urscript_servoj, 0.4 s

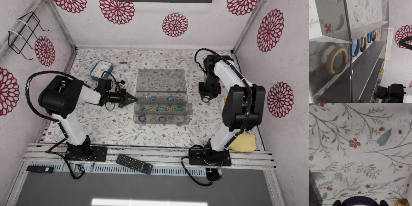R joints 3 97 76 -74 2 8, 284 -296 106, -6 -5 -100, -8 -100 6, 36. L joints -13 106 36 24 62 -47, 292 81 54, 11 -94 -33, 3 -33 94, 0. Camera -178 -43 831, 50 2 -86, 3 -100 0
servoj([0.0513, 1.6938, 1.3287, -1.2929, 0.0436, 0.1412]) # right
rq_move(156) # right
servoj([-0.2297, 1.8479, 0.6215, 0.4231, 1.0855, -0.8187]) # left
rq_move(255) # left

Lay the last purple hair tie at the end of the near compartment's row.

servoj([0.5309, 1.5102, 1.1761, -1.3182, 0.0844, 0.5402]) # right
rq_move(183) # right
servoj([-0.2286, 1.8502, 0.6147, 0.3961, 1.0566, -0.8092]) # left
